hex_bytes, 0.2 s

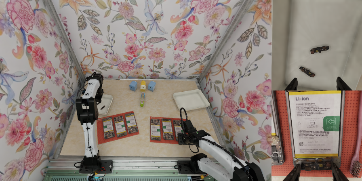R 332 892 275, 1 97 25, 100 1 -4, 46. L -299 836 569, -22 98 0, 1 0 100, 62. Camera 913, 1 78 63, 100 -1 0

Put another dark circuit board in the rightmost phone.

80080080080080080090F84588387581C81E753522
